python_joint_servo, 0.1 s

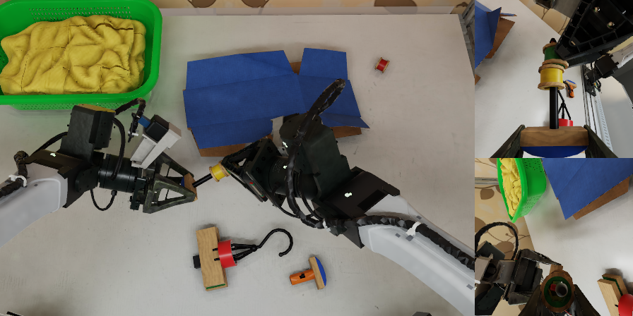R joints 37 81 51 -7 -22 76, 286 -15 164, 37 74 -56, -29 -49 -83, 28. L joints -17 93 49 -15 68 19, 263 64 135, -8 -94 -33, -79 -13 59, 57. Camera 14 -27 834, 40 1 -92, 0 -100 -1
right.servo_j([0.642, 1.409, 0.888, -0.130, -0.381, 1.328])
right.gripper.move(0.028)
left.servo_j([-0.291, 1.615, 0.852, -0.265, 1.186, 0.324])
left.gripper.move(0.057)

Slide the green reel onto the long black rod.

right.servo_j([0.672, 1.437, 0.878, -0.077, -0.361, 1.365])
right.gripper.move(0.000)
left.gripper.move(0.016)
